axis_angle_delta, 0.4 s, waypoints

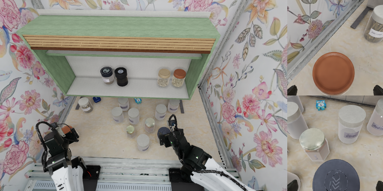R 199 -191 170, 80 25 -55, 29 -96 -2, 94. L 171 417 164, 70 48 -52, 56 -83 -1, 94. Camera -116 -58 891, 63 2 -78, 3 -100 0

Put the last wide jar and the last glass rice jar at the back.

right position: -0.7 -0.2 -0.7; rotation: -0.26 -0.23 0.94 2.0; gripper: 9.5
left position: -0.6 0.1 -0.8; rotation: -0.74 0.56 0.37 1.6; gripper: 9.5
